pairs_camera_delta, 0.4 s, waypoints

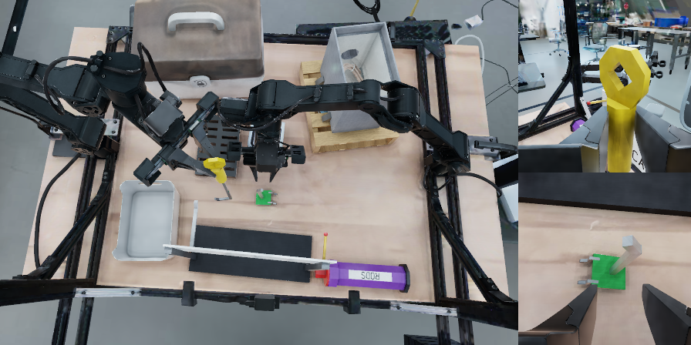R 11 11 888, -7 80 60, -100 -5 -4, 31. L -71 -8 583, 78 62 -9, -62 75 -22, 18. Camera 942, 0 -27 -96

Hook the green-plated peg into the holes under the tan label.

R: position x=-9 y=+47 z=+34 rotation rx=-0.6 ry=+7.8 rz=-0.6 grip=-1 | L: rotation rx=+0.0 ry=+0.1 rz=+0.1 grip=-18
